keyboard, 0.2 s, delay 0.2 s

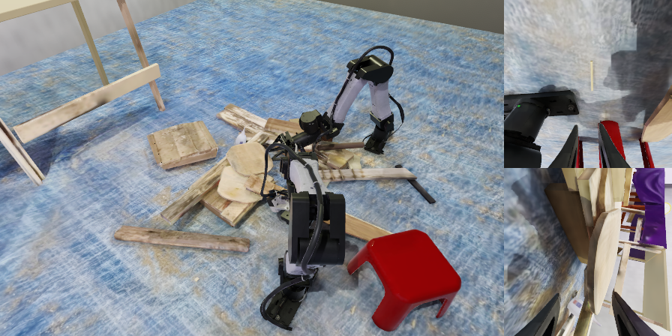R 77 771 852, -91 33 -27, -29 -94 -17, 55. L 146 749 490, 16 97 -16, 66 2 75, 21. Camera 844, 0 70 71, 100 0 0

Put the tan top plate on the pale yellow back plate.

R> a4 s1 L> a11 r25 w10 i3 e4 j2
